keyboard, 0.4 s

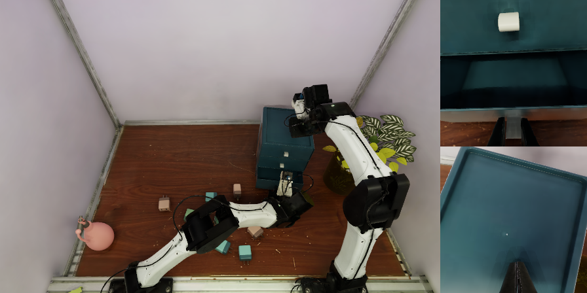R 277 651 605, -8 83 54, 99 0 15, 0. L 230 845 468, 11 50 86, 99 3 -14, 16. Camera 893, 0 78 63, 100 0 0

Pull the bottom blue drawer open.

L> a7 r1 s41 k8 j1 x15
